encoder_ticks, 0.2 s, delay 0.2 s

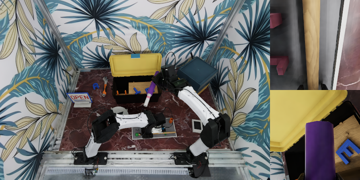R joints 26 91 84 -33 -1 60, 415 -99 255, 67 36 -65, -29 -68 -67, 34. L joints -68 117 83 -57 -1 18, 145 -39 26, -1 2 -100, -100 -6 0, 20. Camera -146 11 974, 56 2 -83, 0 -100 -2
2339,3081,3005,1674,2036,2735,34,1280,3378,2989,1401,2033,2256,20

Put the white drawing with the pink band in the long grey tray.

2339,3081,3006,1674,2036,2735,23,1296,3284,3073,1272,2056,2212,19
